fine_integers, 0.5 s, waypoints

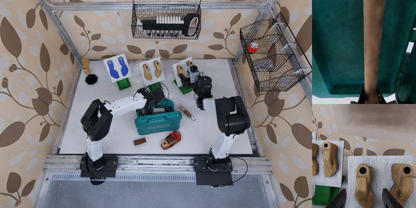R 488 -170 174, 87 48 -12, 49 -87 0, 52. L 244 42 67, -2 2 -100, -99 -16 1, 13. Camera -122 -27 947, 47 3 -88, 1 -100 -2
48818,-16973,17424,-20630,-5405,-18254,5189,24425,4173,6703,-23911,20356,373,1277

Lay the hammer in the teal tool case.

48806,-16980,17416,-20651,-5388,-18247,5282,25168,2854,5578,-23994,20272,-311,0
